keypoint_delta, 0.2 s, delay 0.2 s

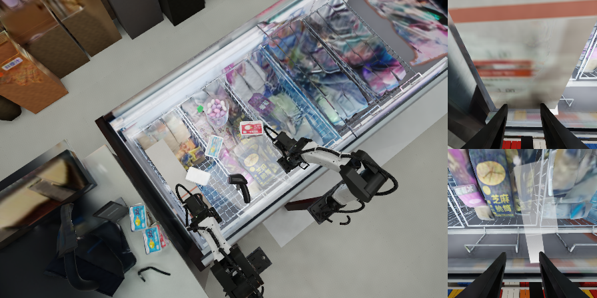R 282 1213 214, 3 100 -4, 81 0 58, 51. L -63 1211 -29, 0 100 -5, 81 3 58, 49. Camera 1620, 0 97 23, 100 0 0

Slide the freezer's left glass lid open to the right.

R528521526497500514488500511 L528523526502498514496502506
